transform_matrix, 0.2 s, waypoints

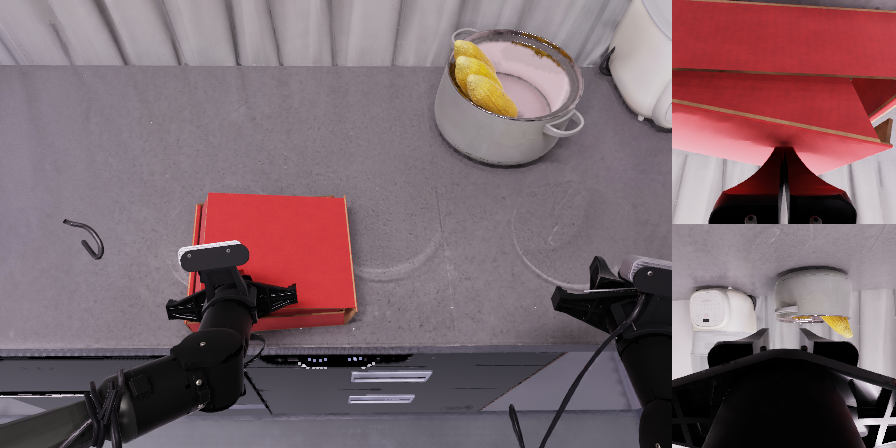R 229 -347 201, 89 -20 -41, 22 98 0, 27. L 274 127 103, 74 8 -66, -11 99 -1, 0. Camera -8 -2 711, 52 -2 -85, -3 -100 0
right matrix: -0.395 0.219 0.892 0.229 0.093 0.976 -0.198 -0.347 -0.914 0.005 -0.406 0.201; gripper: 0.027
left matrix: -0.660 -0.109 0.743 0.274 -0.079 0.994 0.076 0.127 -0.747 -0.008 -0.665 0.103; gripper: 0.000

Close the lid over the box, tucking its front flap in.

right matrix: -0.394 0.217 0.893 0.229 0.088 0.976 -0.199 -0.347 -0.915 0.000 -0.404 0.200; gripper: 0.028
left matrix: -0.666 -0.117 0.737 0.275 -0.084 0.993 0.082 0.129 -0.742 -0.007 -0.671 0.095
